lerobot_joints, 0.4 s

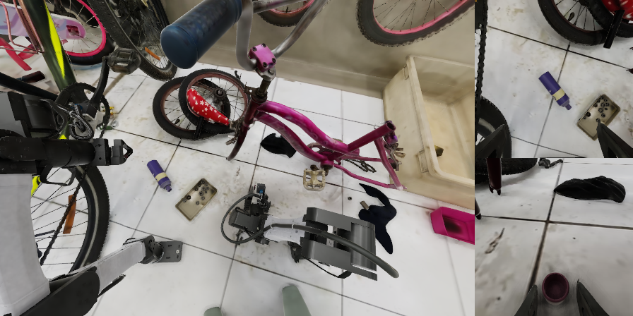R joints 71 105 34 1 63 68, 231 -95 20, 89 -13 -43, -15 -99 0, 37. L joints 13 76 98 -84 7 11, 276 352 308, 48 -2 -87, 0 -100 2, 92. Camera 54 0 725, 43 -2 -90, -2 -100 1
{"right_j1.pos": 71.1, "right_j2.pos": 105.1, "right_j3.pos": 33.6, "right_j4.pos": 1.4, "right_j5.pos": 63.2, "right_j6.pos": 67.6, "right_grip.pos": 40, "left_j1.pos": 12.7, "left_j2.pos": 76.4, "left_j3.pos": 97.9, "left_j4.pos": -83.6, "left_j5.pos": 7.4, "left_j6.pos": 10.8, "left_grip.pos": 100}

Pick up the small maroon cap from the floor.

{"right_j1.pos": 70.1, "right_j2.pos": 104.6, "right_j3.pos": 33.7, "right_j4.pos": 1.0, "right_j5.pos": 61.7, "right_j6.pos": 66.6, "right_grip.pos": 0, "left_j1.pos": 12.7, "left_j2.pos": 76.4, "left_j3.pos": 97.9, "left_j4.pos": -83.6, "left_j5.pos": 7.4, "left_j6.pos": 10.8, "left_grip.pos": 100}
